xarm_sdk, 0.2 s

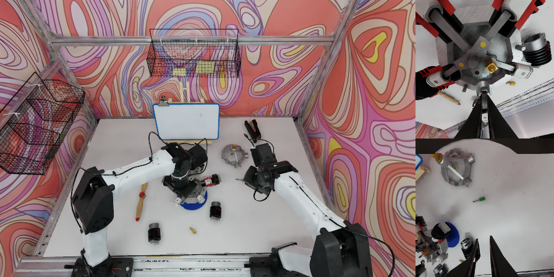R 270 -233 127, 35 11 -93, -45 -85 -27, 16. L 233 37 112, -4 3 -100, -62 -79 0, 7. Camera -124 -58 881, 64 0 -77, -1 -100 0
right.set_servo_cartesian([269.7, -232.9, 126.9, -164.0, -14.7, -31.8])
right.set_gripper_position(153)
left.set_servo_cartesian([233.1, 37.0, 112.3, 179.8, 2.6, -38.1])
left.set_gripper_position(72)

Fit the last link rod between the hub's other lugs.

right.set_servo_cartesian([269.7, -232.9, 126.9, -163.9, -14.7, -31.8])
right.set_gripper_position(149)
left.set_servo_cartesian([236.5, 35.9, 107.3, 179.2, 2.6, -37.2])
left.set_gripper_position(0)
